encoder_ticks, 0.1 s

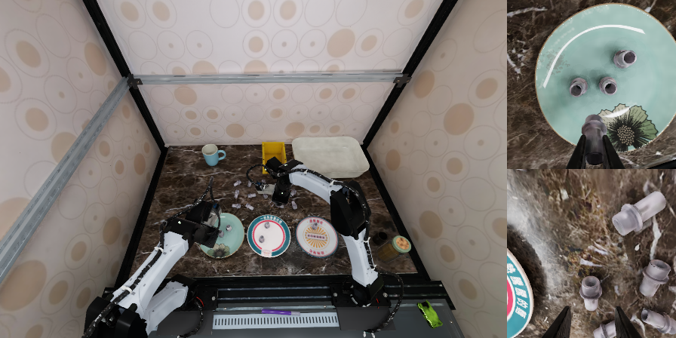R joints 36 127 104 -62 1 -37, 367 -48 50, 6 4 -100, 95 -31 5, 38. L joints -18 58 38 -51 -1 4, 199 237 91, 31 -10 -94, -39 -92 -3, 15. Camera -107 76 877, 62 -1 -78, -2 -100 0
2462,3495,3230,1338,2054,1627,38,1842,2711,2482,1467,2042,2099,15

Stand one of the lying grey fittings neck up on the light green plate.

2461,3497,3232,1335,2053,1628,38,1844,2722,2483,1468,2044,2100,9
